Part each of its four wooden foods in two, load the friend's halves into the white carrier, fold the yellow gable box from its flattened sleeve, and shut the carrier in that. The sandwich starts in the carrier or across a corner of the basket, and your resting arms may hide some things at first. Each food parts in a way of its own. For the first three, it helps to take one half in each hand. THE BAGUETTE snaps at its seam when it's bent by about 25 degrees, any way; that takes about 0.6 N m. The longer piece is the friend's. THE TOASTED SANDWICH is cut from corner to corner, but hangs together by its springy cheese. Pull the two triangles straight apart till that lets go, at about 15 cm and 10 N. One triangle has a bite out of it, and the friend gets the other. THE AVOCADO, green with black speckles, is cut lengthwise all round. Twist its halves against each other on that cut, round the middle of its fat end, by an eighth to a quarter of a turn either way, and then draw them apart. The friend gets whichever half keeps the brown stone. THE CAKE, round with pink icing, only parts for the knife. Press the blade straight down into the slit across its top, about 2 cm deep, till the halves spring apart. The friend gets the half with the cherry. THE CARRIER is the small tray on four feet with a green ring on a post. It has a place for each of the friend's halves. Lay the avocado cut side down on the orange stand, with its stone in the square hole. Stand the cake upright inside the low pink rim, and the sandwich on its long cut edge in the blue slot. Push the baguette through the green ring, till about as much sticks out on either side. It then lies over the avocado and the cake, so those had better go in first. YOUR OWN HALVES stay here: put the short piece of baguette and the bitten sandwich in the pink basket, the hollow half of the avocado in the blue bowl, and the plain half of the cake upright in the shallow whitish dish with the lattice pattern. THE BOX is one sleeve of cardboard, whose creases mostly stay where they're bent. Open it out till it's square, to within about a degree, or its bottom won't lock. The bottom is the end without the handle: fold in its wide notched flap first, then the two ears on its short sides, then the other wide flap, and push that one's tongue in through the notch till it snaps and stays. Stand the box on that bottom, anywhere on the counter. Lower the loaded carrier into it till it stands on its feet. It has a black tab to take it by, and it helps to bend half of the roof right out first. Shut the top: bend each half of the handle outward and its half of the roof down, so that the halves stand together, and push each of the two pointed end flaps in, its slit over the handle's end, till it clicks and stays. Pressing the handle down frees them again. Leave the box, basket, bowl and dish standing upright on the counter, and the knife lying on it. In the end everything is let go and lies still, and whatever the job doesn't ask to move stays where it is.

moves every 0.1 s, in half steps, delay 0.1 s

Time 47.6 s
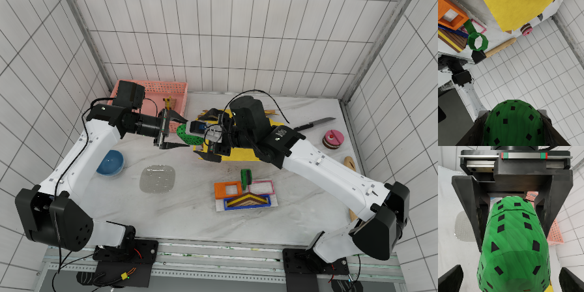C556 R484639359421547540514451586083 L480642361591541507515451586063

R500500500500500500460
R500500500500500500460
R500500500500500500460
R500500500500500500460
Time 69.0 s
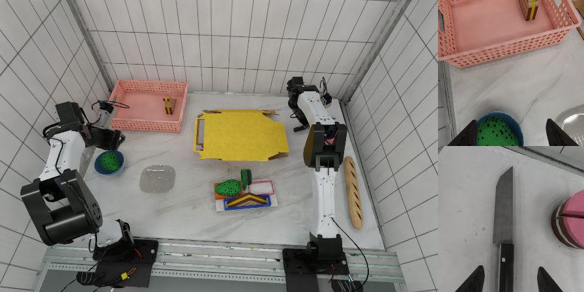C556 R600702423559579519533498406051 L407676385520577561595501468074

R499482512510502495500
R499482512510502495500
R499482512510502495500
R499482512510502495500
R499482510508502496500
R499482510508502496500
R496484508506502496500
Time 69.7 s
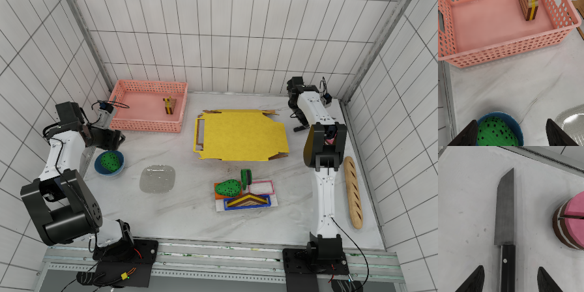C556 R600702424559578520533499406051 L407676385520577561595501468074

R496484508506502496500
R496484508506502498500
R498486508506502498500
R498486508506502498500
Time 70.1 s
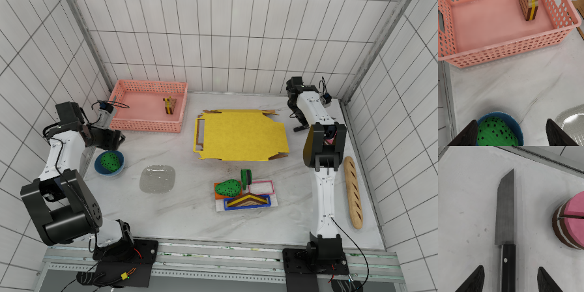C556 R600701424560578520533499406051 L407676385520577561595501468074

R498486508506502498500
R496502506506502498500
R490520507506502498500
R490534505
R492534506
R495524510506502498500
R499512512508502498500
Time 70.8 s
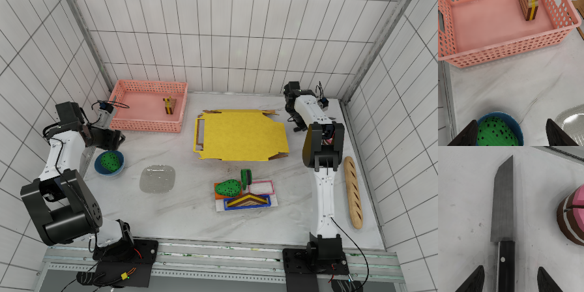C556 R599707423560578519533498405051 L407676385520577561595501468074

R499514510506502498500
R498522506
R498522504
R498526504
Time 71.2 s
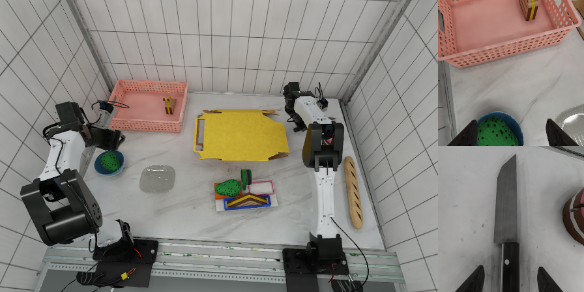C556 R599708424560577521532501405051 L407676385520577561595501468074

R498530502
R498526504
R498524502
R498520502
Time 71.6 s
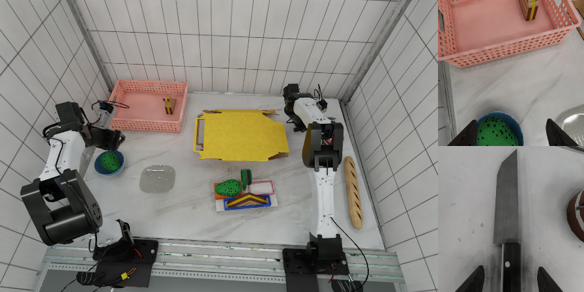C556 R599710424560577521532501405051 L407676385520577561595501468074

R498516500
R498514500
R498514500
R498514500
R498514500
R498514500
R498514500
R498512500
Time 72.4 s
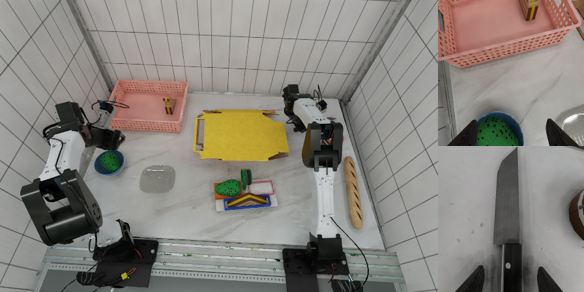C556 R599711424560577521532501405051 L407676385520577561595501468074

R498506500
hold
R502496502
R502496502
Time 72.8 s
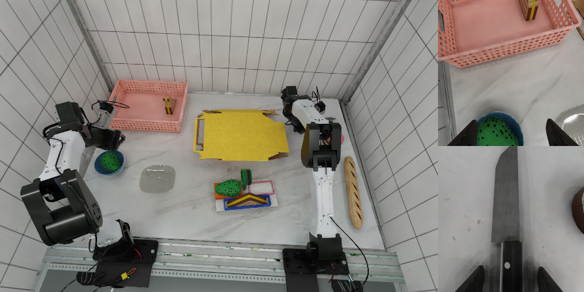C556 R599713424561577521532500405051 L407676385520577561595501468074

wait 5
R502498500500500500460
R502498500502500500460
R502498500500500500468
R502498500500500500481
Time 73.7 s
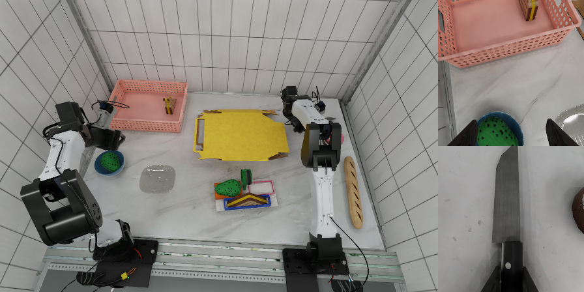C556 R599713424561576521532501405020 L407676385520577561595501468074

R500498500500500500481
R500498500500500500481
R502472500
R500448498
R510408497496492500490
R518374499494482498490
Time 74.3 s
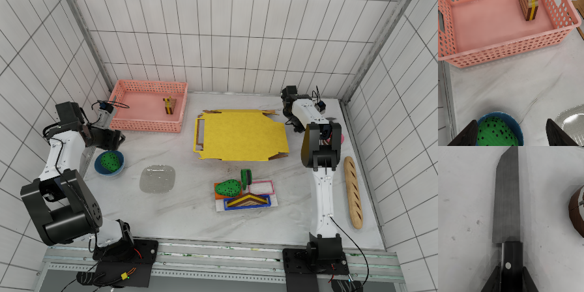C556 R599711424561577520532499405020 L407676385520577561595501468074

R536376494486460497490
R551384487480442493490
R565390480477430489490
R567398486481424487490
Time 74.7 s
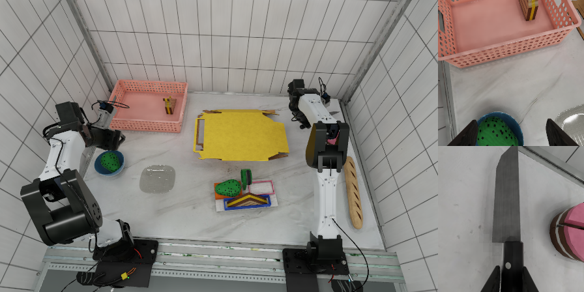C556 R603702421559578521547487413020 L407676385520577561595501468074

R558406490485418483490
R548412493487414479490
R541412489488412475490
R540408492492412470490
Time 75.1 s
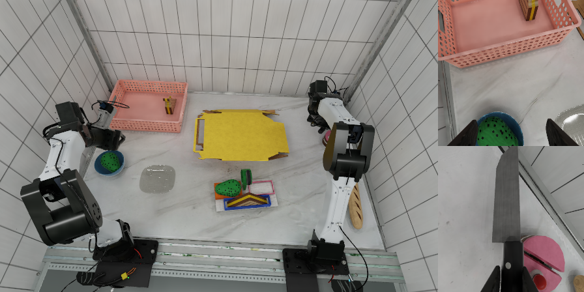C556 R614696413556579527572470437020 L407676385520577561595501468074

R539406488496414464490
R537406486498416460490
R533408480497418456490
R529408478499418454490
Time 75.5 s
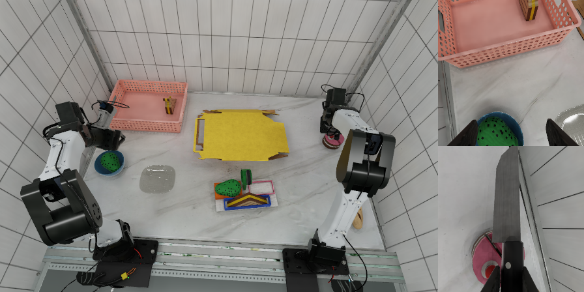C556 R621692404554576537584454472020 L407676385520577561595501468074

R526410474499420450490
R522412473501422446490
R518416471500424442490
R514418469500426438490
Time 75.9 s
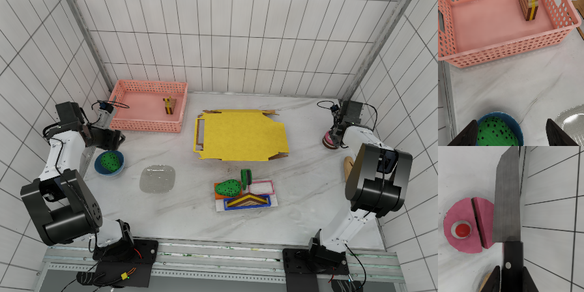C556 R626689393553571547577437507020 L407676385520577561595501468074

R510420467500430434490
R508420465500432432490
R505438478504440438490
R501454488507448443490
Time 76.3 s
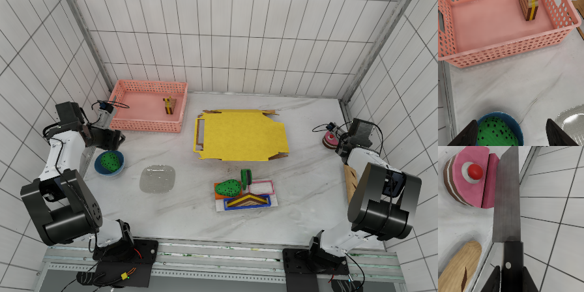C556 R628687381555563555553423535020 L407676385520577561595501468074

R498470508512462459490
R497474520516472471490
R496464528519480483490
R496464526517484489490
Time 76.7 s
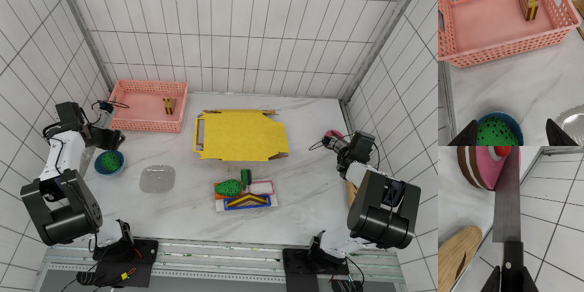C556 R629690378556556561534417544020 L407676385520577561595501468074

R495464524516488493490
R495464522516488495490
R495466520516490495490
R495468520516490495490
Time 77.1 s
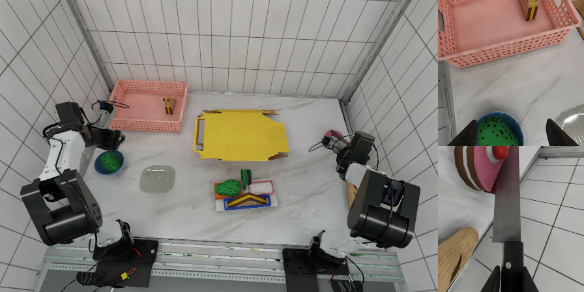C556 R629689379556554563531416544020 L407676385520577561595501468074

R495468518514490497490
R495470518514490497490
R495470518514490497490
R495470516514490497490
R495470516514492497490
R497470516514492497490
R497470516514492497490
R497470516514492497490
R497470516514492497490
R497470516514492497490
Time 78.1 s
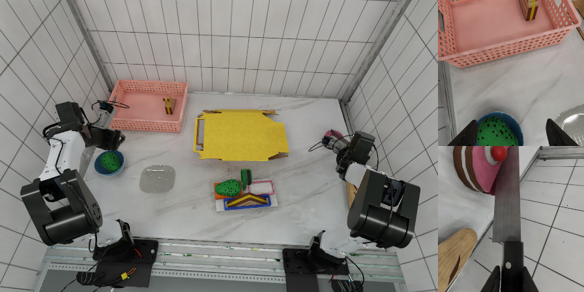C556 R629689379556553564531415543020 L407676385520577561595501468074

R497472514512492497490
R497476510510494497490
R498482506508496498490
R498484504506498498490
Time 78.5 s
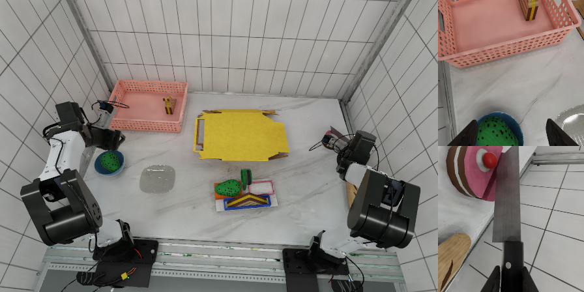C556 R628687381554551567529414541020 L407676385520577561595501468074

R500486502
R500486502
R500486502
R500486500
R500486500
R500488500
R500490498
R502490498
R502490498
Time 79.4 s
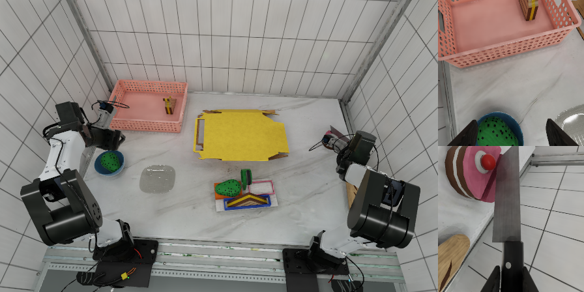C556 R628687381554550568529413541020 L407676385520577561595501468074

R502498500
R502506500
R500516500
R502524502
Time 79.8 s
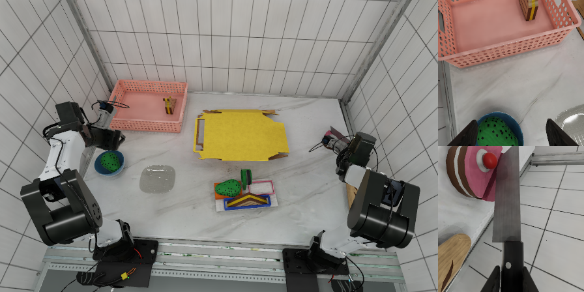C556 R628688380554549568529413540020 L407676385520577561595501468074

R502526502
R500530502
R498530504496500498490
R498528508492500498490
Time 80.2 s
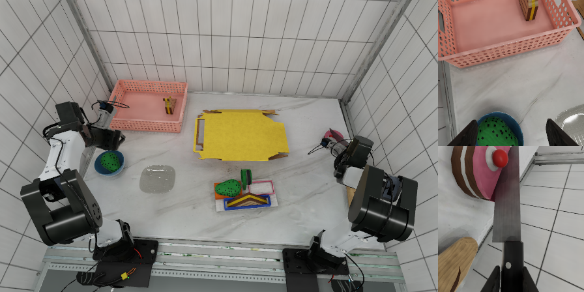C556 R629691381555548568528412539020 L407676385520577561595501468074

R495530510480500497490
R495530510472502496490
R494534508466502494490
R496536502460502494490
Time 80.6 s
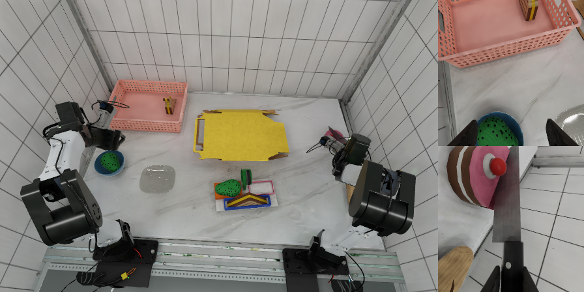C556 R629692384555548568526412540020 L407676385520577561595501468074

R496540496458504495490
R498544494453504493490
R499546484458506495490
R501548476462506496490
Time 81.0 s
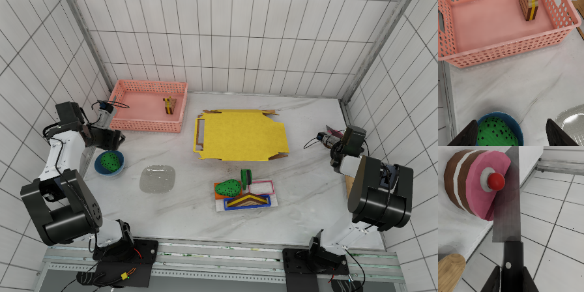C556 R628691389557551565523415548020 L407676385520577561595501468074

R502548468468506500490
R500550468470504502490
R500550468470504502490
R500550468470504502490
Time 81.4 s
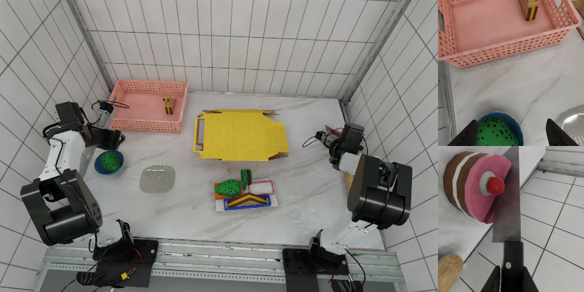C556 R627691389557552563522416549020 L407676385520577561595501468074

R500550468470504502490
R500550468470504502490
R500550468470504502490
R500550468472504502490
R500550466472504502490
R500548466474504504490
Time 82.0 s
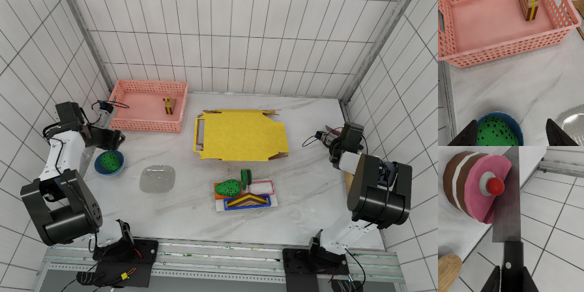C556 R627691390558552563521416550020 L407676385520577561595501468074

R500548466474504504490
R502544460486502507490
R505538452499502510490
R507536443511502513490
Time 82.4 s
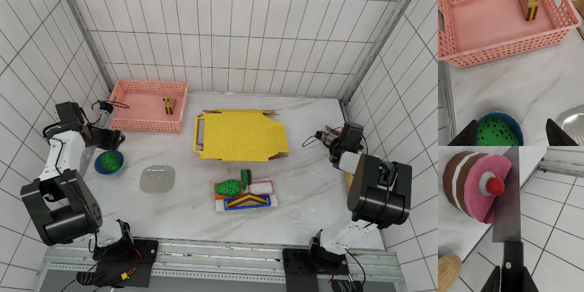C556 R627691389558552563521416550020 L407676385520577561595501468074

R508526441519502515490
R507516445525500517490
R503506456529498518490
R496502472523496515490
